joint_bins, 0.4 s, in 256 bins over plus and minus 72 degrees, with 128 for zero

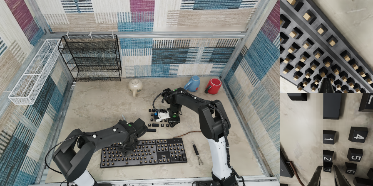R joints 24 127 97 -69 -4 -63, 343 -134 18, -18 1 -98, 98 -5 -18, 21. L joints -46 94 54 -51 0 -93, 182 119 29, -3 1 -100, 74 -68 -3, 0. Camera -117 55 899, 63 0 -78, -2 -100 -2

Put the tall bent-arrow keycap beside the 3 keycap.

132 105 112 125 130 131 128 128 128 128 128 128 128 0
